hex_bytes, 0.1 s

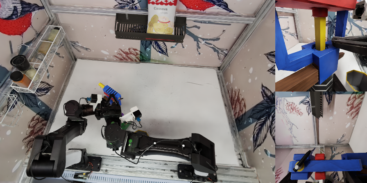R -100 598 321, -12 -1 99, -2 100 0, 68. L -109 698 346, 99 -1 16, 16 0 -99, 32. Camera 935, 1 85 53, 100 -1 0

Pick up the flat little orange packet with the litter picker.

8008008008008008003DF7FC804800800800800FFF
